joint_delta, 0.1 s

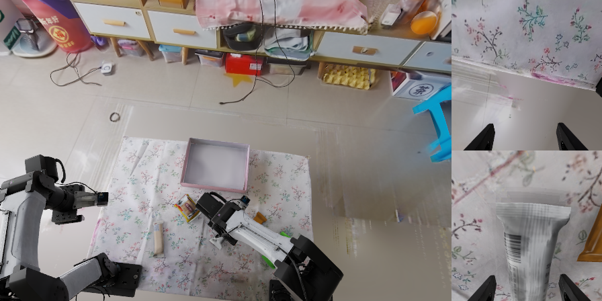R joints 55 105 64 -49 0 87, 177 -54 18, 0 0 -100, -53 -85 0, 64. L joints 29 76 59 -74 0 105, 180 410 124, -1 0 -100, -97 -24 0, 62. Camera 70 -48 920, 41 3 -91, 10 -99 2

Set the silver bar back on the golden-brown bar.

R501506484522500501501 L500500500500500500501
